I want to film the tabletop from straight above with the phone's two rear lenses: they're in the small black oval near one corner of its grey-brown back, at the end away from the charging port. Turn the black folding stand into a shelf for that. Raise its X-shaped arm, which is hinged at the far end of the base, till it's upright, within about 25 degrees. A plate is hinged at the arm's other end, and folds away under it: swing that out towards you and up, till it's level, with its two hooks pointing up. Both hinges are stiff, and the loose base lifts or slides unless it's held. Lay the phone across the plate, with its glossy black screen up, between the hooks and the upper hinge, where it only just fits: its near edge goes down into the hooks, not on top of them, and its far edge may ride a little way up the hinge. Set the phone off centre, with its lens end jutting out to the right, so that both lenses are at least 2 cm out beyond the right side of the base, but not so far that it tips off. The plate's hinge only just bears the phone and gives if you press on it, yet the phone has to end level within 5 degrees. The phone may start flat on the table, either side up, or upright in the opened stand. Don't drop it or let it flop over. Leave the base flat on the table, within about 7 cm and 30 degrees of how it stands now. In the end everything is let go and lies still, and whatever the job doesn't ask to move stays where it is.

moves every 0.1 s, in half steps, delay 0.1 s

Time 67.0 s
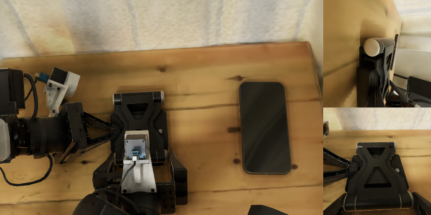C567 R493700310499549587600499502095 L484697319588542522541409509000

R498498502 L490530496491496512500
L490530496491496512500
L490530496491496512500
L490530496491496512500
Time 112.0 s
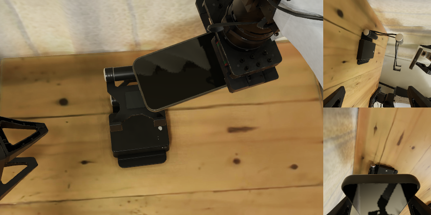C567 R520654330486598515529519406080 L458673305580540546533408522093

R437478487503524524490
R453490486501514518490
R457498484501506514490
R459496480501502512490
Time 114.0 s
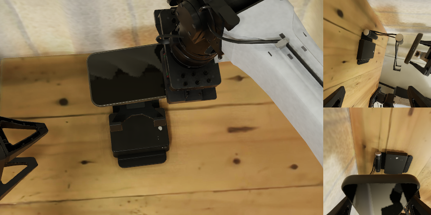C567 R505662329480596518513521403080 L458673305580540546533408522093

R502482494
R500492498
hold
R502508502
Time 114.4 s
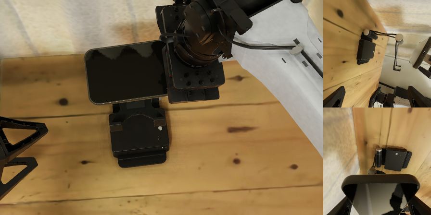C567 R505658328477595520513523404080 L458673305580540546533408522093

R502510502
R502510502
R500510502
R500508502
R500506502
R500506502
R498506502
R498506502
R498504502
R500504502
R504518500498502500490
R506532496
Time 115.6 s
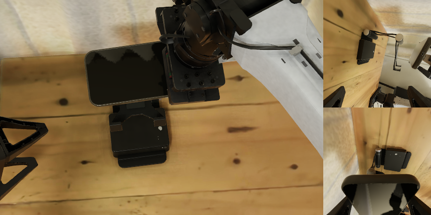C567 R505659328477595519513523403080 L458673305580540546533408522093

R510540493496502502490
R510530496
R506508502504504508490
R502494504506504508490
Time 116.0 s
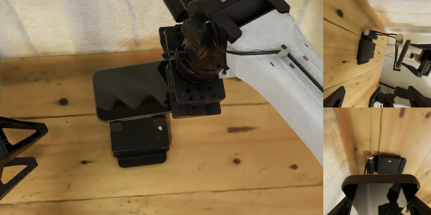C567 R507669325479597513513516402080 L458673305580540546533408522093

R500488502506502506490
R502490498506502504490
R504488498
R504486496
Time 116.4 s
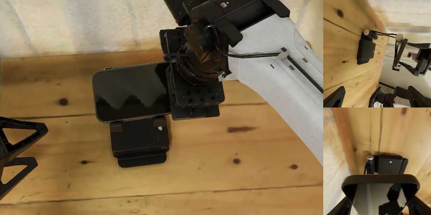C567 R506670326477596514513517402080 L458673305580540546533408522093

R506486492498502502490
R507488486492502502490
R507488482488502499490
R509490480484502499490
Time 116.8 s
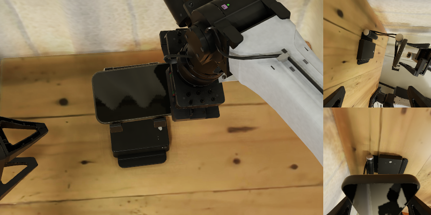C567 R506670325476596513513516402080 L458673305580540546533408522093

R507490486488502499490
R504494490490502500490
R504498492492502500490
R502496494494502500490
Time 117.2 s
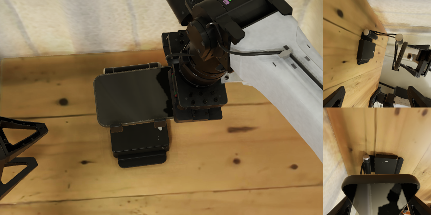C567 R507670324477597509513513402080 L458673305580540546533408522093

R502494496
R502494496
R502494496
R502496496
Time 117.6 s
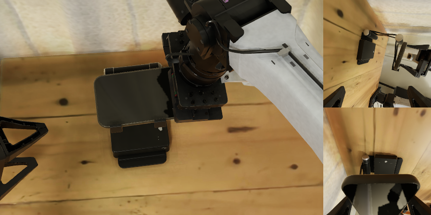C567 R507669324477597508513511401080 L458673305580540546533408522093

R500496496
R498498498
hold
hold
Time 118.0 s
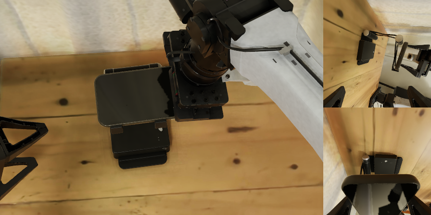C567 R507669324477597508512511401080 L458673305580540546533408522093

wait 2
R502498502504500500490
R504498504506500500490
R506500502
R506504500
R506506500
R506506500
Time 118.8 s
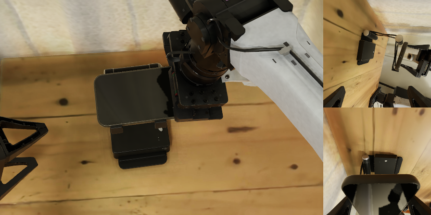C567 R507670323477597507512510401080 L458673305580540546533408522093

R506502502
R504498504506500500490
R504494504506500500490
R504494504506500500490
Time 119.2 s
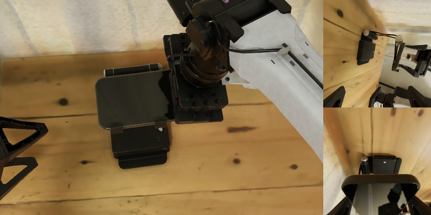C567 R507670323477597507512510401080 L458673305580540546533408522093

R504494504506500500490
R504496504506500500490
R504494502506500500490
R504492502
R504492502
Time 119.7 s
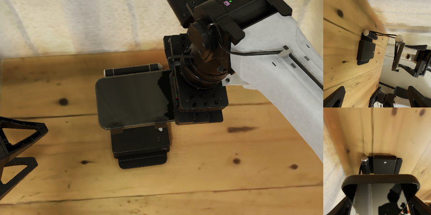C567 R507671323476597508512511401080 L458673305580540546533408522093

R502494504
hold
hold
hold
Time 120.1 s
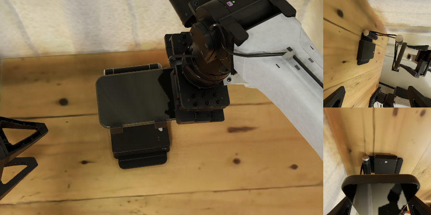C567 R508670323476597509512512401080 L458673305580540546533408522093

hold
R498502500496500500490
R498504498492500498490
R498506498488500497490
R498510498484500497490
R498522494478500497490
R499530488474500495490
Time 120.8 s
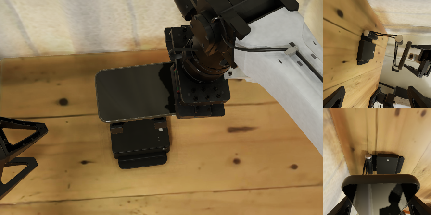C567 R508668325477597509512512401080 L458673305580540546533408522093

R497530486472500497490
R497526484474500497490
R497522484478500497490
R499520484482500497490
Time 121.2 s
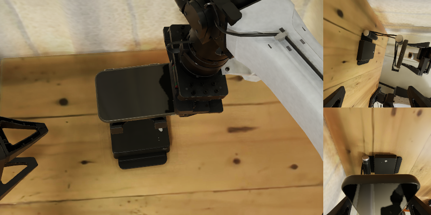C567 R507669325477597503511506401080 L458673305580540546533408522093

R499520484484498497490
R497520488486498499490
R496520490486500499490
R496518492488500499490
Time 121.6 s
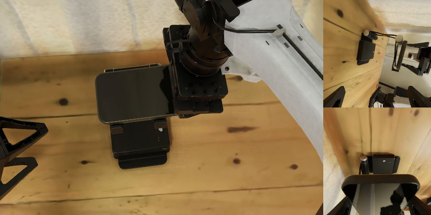C567 R507669324478598500512503401080 L458673305580540546533408522093

R500512492492500500490
R502506496
R502504500
hold
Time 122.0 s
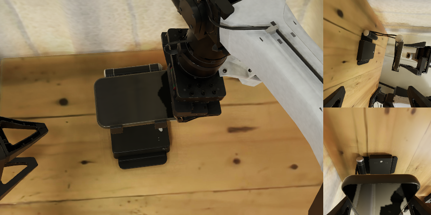C567 R507671323478597496512499401080 L458673305580540546533408522093

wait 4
R502502500
R502504500500500502490
R504506500498498504490
R504508498
R502508496
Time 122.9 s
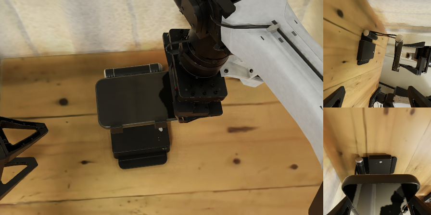C567 R508671323477597495512498401080 L458673305580540546533408522093

R500508496
R500506496
R500504496
R500504496
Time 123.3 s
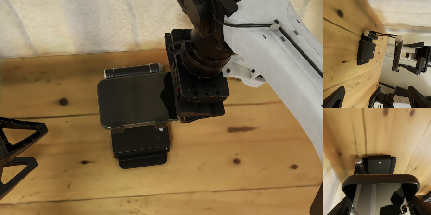C567 R508672323477597494512497401080 L458673305580540546533408522093

R498504496
hold
R498502496
hold
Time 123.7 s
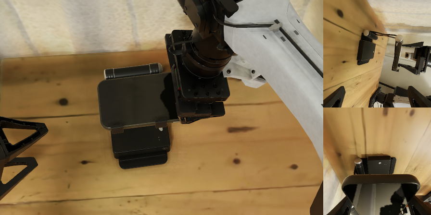C567 R508672323476597494512497401080 L458673305580540546533408522093

hold
hold
hold
hold
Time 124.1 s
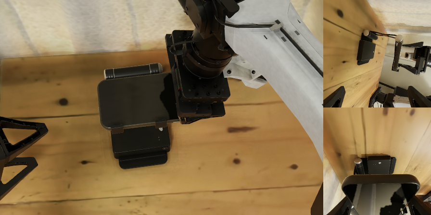C567 R508672323476597494512497401080 L458673305580540546533408522093

R502500498500500498515
R502500500500500500515
R502500500500500500514
hold
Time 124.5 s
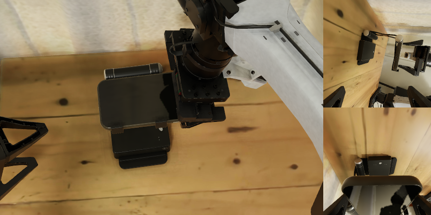C567 R508673323476597494512497401094 L458673305580540546533408522093

R502496502
R502496502
R502496500
R500496500
R500466500
R500436500
R522430493
R541452480
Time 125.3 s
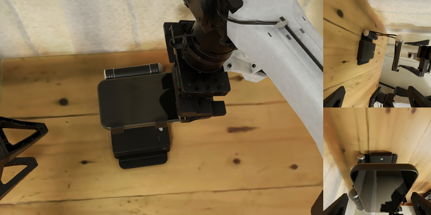C567 R507666324474597497513501401094 L458673305580540546533408522093

R556480467490500494500
R545484472492500496500
R537480476
R531482478
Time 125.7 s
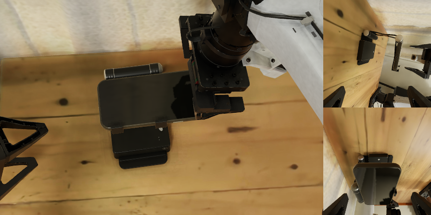C567 R513662323475597495512499401094 L458673305580540546533408522093

R531484480
R529484481
R527486483
R525486483
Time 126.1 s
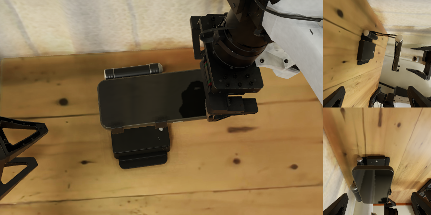C567 R517660321476597495513498401094 L458673305580540546533408522093

R523488483
R523488483
R517490485
R513490487
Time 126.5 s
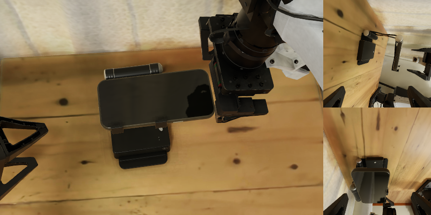C567 R519659320476597495513498401094 L458673305580540546533408522094

R509492488
R506494490
R506494490
R506494490
R506494492
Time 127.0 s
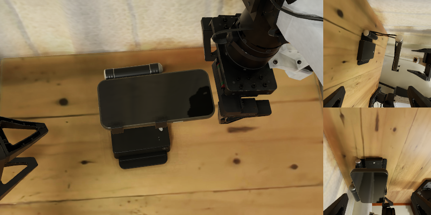C567 R520659320476597495513498401094 L458673305580540546533408522094

R504496494
R502500496
hold
hold
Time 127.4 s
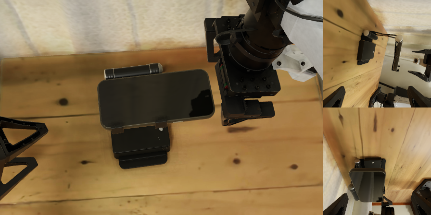C567 R521658319476597494513497401094 L458673305580540546533408522094

hold
hold
hold
hold
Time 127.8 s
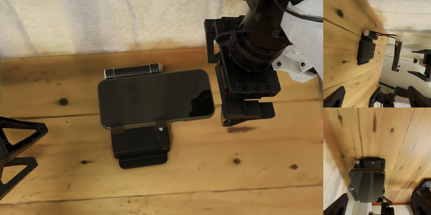C567 R521658319476597494513497401094 L458673305580540546533408522094

hold
hold
hold
hold
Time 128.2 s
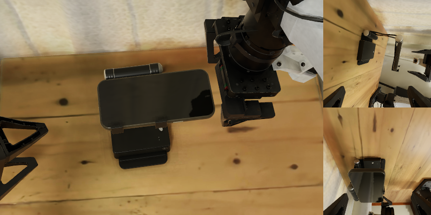C567 R521658318476597494513497401094 L458673305580540546533408522094

hold
hold
hold
hold
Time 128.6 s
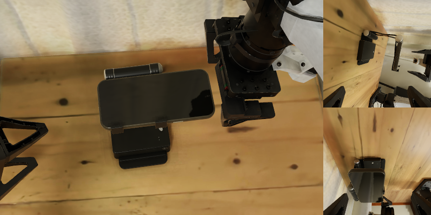C567 R521658318476597494513497401094 L458673305580540546533408522094

done
